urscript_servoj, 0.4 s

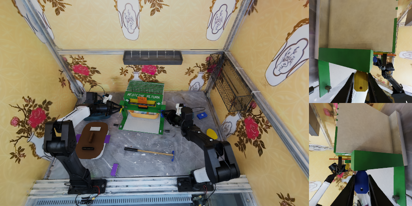R joints 10 82 39 21 -33 64, 381 -144 173, 67 67 -33, -6 -39 -92, 29. L joints 0 107 75 -21 61 -33, 430 157 174, 29 -88 -39, -2 -41 91, 29. Camera -130 -64 895, 64 -2 -77, -2 -100 1
servoj([0.1744, 1.4358, 0.6740, 0.3626, -0.5706, 1.1199]) # right
rq_move(174) # right
servoj([-0.0071, 1.8597, 1.3056, -0.3581, 1.0620, -0.5703]) # left
rq_move(175) # left

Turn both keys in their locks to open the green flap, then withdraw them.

servoj([0.1811, 1.4468, 0.6619, 0.4135, -0.5622, 1.1474]) # right
rq_move(255) # right
servoj([-0.0006, 1.8783, 1.2900, -0.2939, 1.0989, -0.5855]) # left
rq_move(255) # left
